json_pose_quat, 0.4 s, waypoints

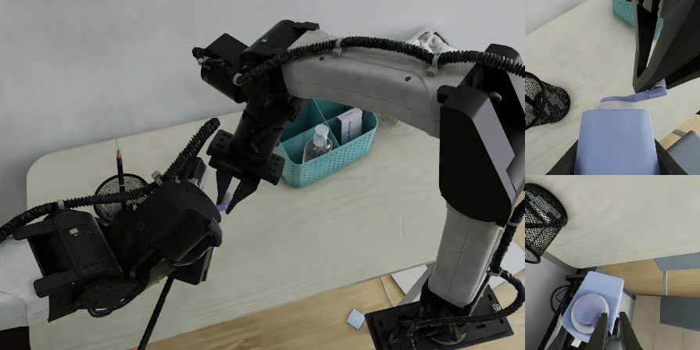R 204 -25 154, -34 48 -81, -52 -81 -26, 11. L 167 32 154, 51 -32 -80, -52 -85 1, 57. Camera -119 1 739, 52 -13 -85, -23 -97 1
{"right": {"position": [0.204, -0.025, 0.154], "rotation": [0.201, -0.923, 0.231, 0.234], "gripper": 0.011}, "left": {"position": [0.167, 0.032, 0.154], "rotation": [0.089, 0.914, -0.256, 0.303], "gripper": 0.057}}

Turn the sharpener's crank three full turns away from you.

{"right": {"position": [0.204, -0.028, 0.153], "rotation": [0.197, -0.922, 0.237, 0.234], "gripper": 0.010}, "left": {"position": [0.167, 0.033, 0.150], "rotation": [0.079, 0.916, -0.257, 0.297], "gripper": 0.015}}
